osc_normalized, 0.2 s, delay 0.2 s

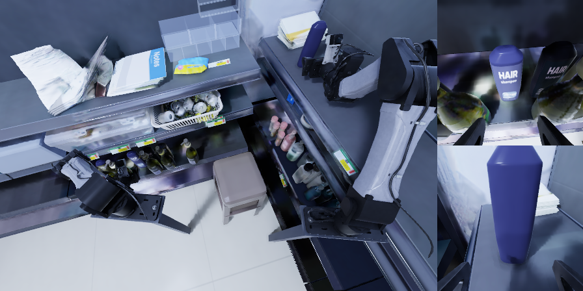R 605 -314 611, 97 18 -16, 18 -98 0, 91. L 248 559 176, 84 23 -49, 27 -96 1, 58. Camera -84 -1 1078, 49 8 -87, 8 -100 -5

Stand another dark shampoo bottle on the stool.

[0.000, 0.000, 0.000, 0.000, 0.000, 0.000, -1.00, 0.008, 0.004, -0.003, 0.004, -0.004, 0.006, -0.27]
